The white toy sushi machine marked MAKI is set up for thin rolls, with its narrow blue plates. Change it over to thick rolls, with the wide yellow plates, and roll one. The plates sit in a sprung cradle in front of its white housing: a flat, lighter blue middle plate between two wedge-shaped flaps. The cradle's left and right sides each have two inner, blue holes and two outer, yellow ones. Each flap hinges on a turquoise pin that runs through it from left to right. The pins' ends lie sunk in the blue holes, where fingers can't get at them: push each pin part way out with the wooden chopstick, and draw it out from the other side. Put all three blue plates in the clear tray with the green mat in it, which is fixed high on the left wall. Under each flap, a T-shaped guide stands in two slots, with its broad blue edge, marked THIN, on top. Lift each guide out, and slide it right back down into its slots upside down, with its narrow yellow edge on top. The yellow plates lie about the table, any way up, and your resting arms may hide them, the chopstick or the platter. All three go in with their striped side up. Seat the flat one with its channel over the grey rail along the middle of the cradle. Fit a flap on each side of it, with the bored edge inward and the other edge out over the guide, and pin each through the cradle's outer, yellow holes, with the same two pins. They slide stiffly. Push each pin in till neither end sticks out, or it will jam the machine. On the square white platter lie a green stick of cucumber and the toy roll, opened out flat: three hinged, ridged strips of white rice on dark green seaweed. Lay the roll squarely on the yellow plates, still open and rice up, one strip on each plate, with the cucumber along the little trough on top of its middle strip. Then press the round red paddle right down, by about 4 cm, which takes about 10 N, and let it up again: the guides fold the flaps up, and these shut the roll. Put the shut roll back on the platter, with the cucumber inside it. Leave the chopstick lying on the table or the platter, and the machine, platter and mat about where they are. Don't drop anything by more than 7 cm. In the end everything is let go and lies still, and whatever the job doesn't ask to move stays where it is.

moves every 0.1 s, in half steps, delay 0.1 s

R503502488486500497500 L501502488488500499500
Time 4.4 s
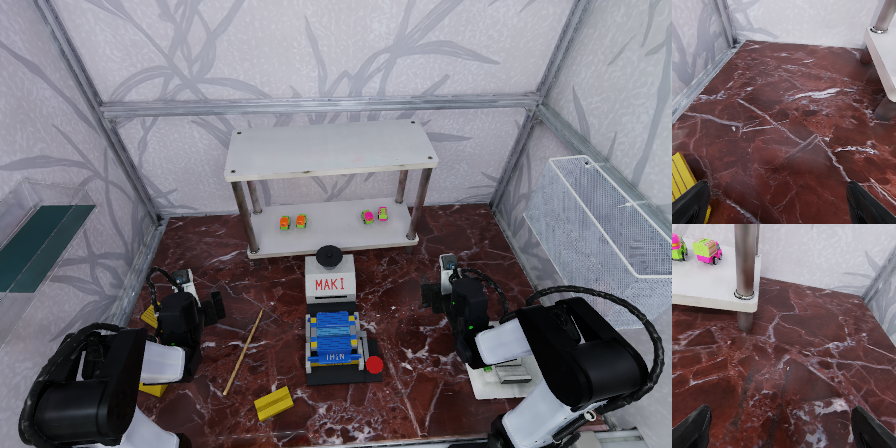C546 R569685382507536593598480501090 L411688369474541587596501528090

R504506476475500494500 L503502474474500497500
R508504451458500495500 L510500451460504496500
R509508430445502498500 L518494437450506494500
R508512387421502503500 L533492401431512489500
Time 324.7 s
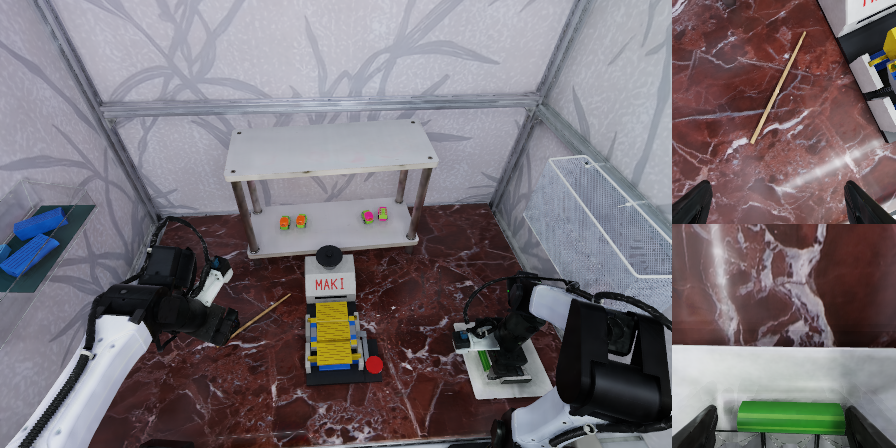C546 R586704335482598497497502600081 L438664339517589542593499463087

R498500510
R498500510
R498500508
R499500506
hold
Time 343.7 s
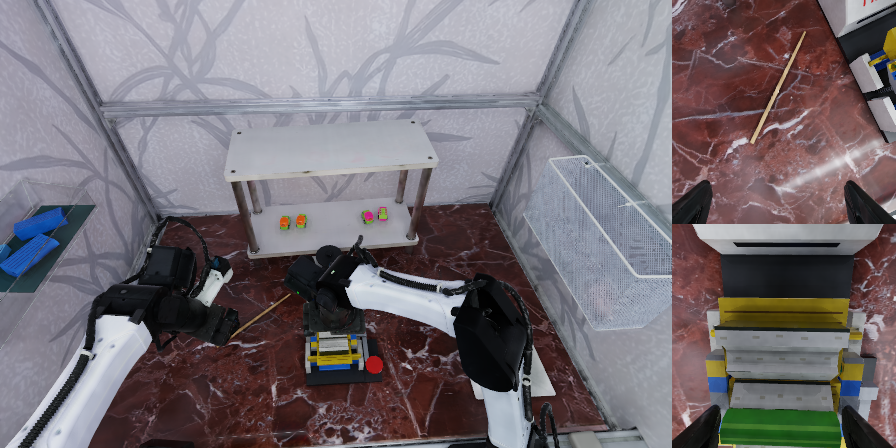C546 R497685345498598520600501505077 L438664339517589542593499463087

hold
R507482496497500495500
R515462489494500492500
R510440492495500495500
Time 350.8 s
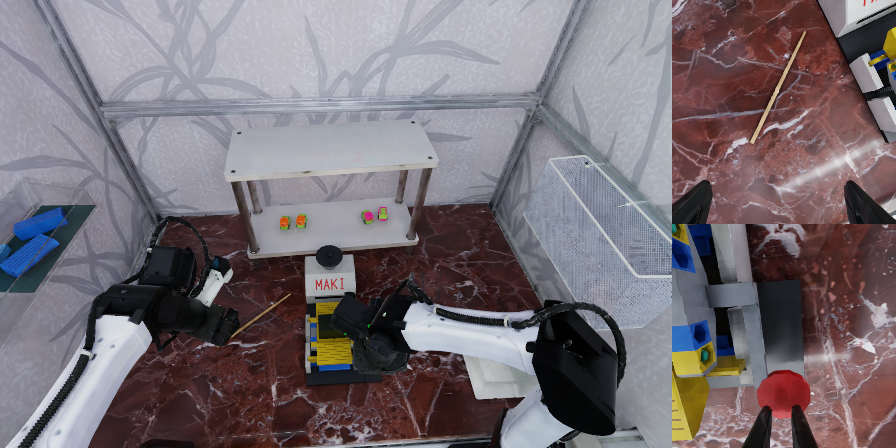C546 R520689327500599517600500496015 L438664339517589542593499463087

R454418534494490490536
R437430546496488491540
R433444551496486491527
R436474550496486491518
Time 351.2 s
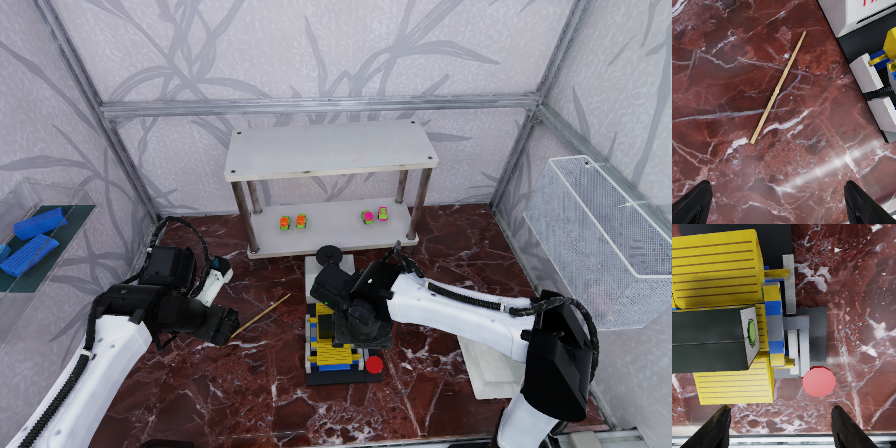C546 R509675334498598519600503498070 L438664339517589542593499463087

R435496554496486493506
R453514540496486493500
R464520530496488493500
R482514512496490493500
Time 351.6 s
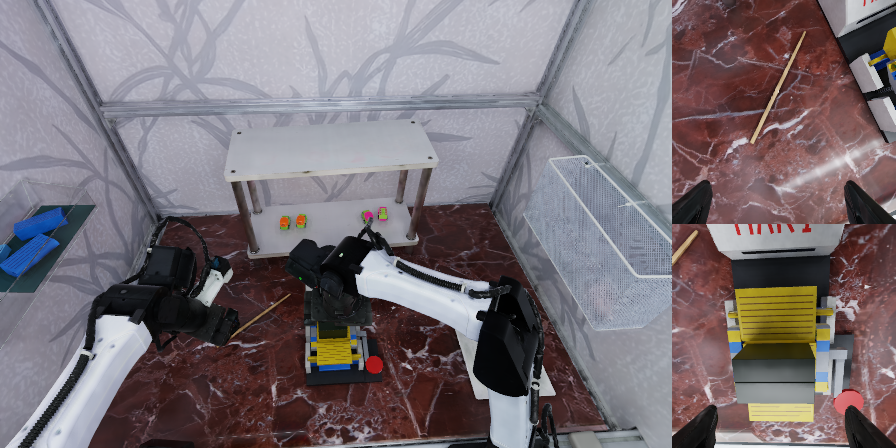C546 R499672343497598519600503501081 L438664339517589542593499463087

R488508505497492495500
R496508501497494495500
R496508501497494497500
R496508501497494497500
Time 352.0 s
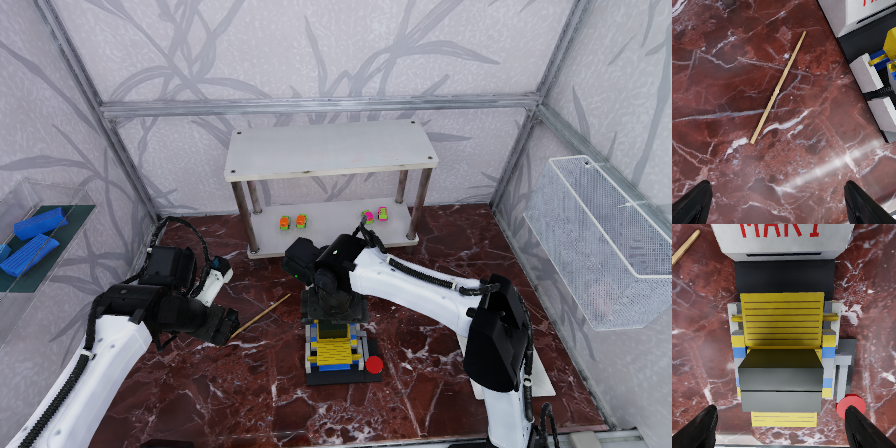C546 R497672344498598518600501503081 L438664339517589542593499463087

R493508502499494498500
R495508503
R498508501
R498504500
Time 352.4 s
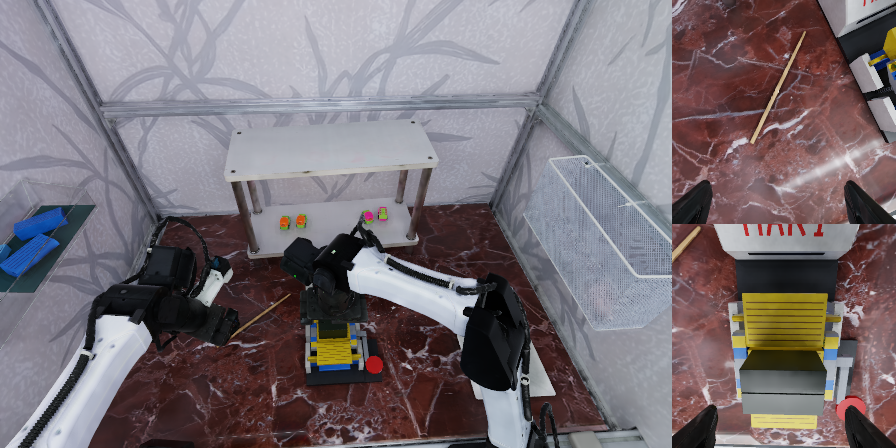C546 R497673344499598517600500505081 L438664339517589542593499463087

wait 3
R500506502
R500510502
R499516504
R497522505502502499500
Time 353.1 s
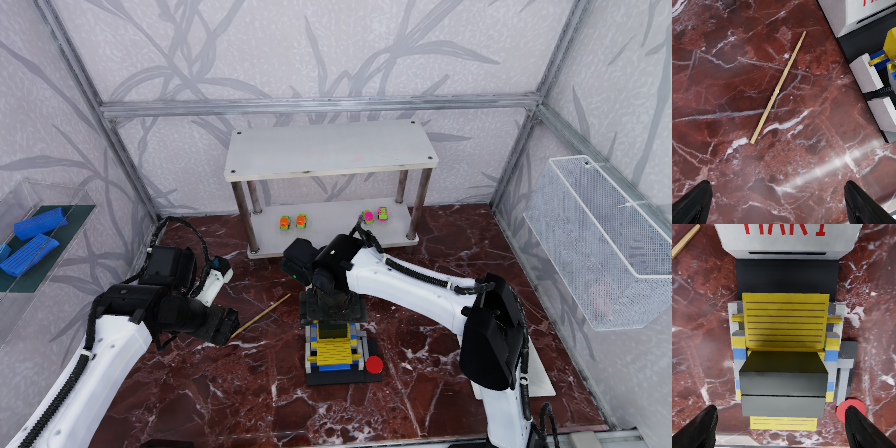C546 R497673344499599517600500506081 L438664339517589542593499463087

R497532505
R498542508
R500544506
R501540504
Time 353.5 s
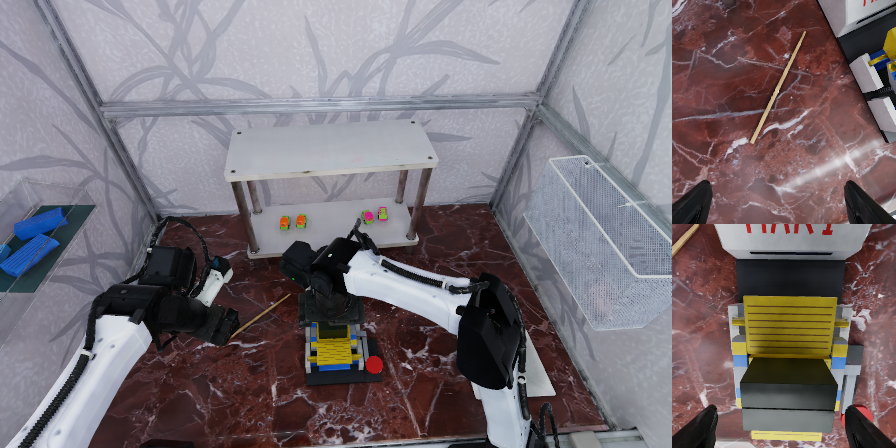C546 R496676345499598517600500506081 L438664339517589542593499463087

R501534504
R501526504
R503524505
R506526501
